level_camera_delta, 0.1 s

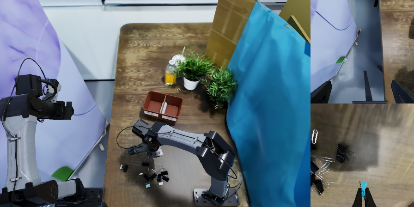R -3 903 308, -6 100 3, -23 -5 97, 7. L -371 653 385, 0 89 46, 100 0 0, 92. Camera 965, 1 84 55, 100 -1 0

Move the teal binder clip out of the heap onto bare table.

R493509540499450495493 L500500500500500500501
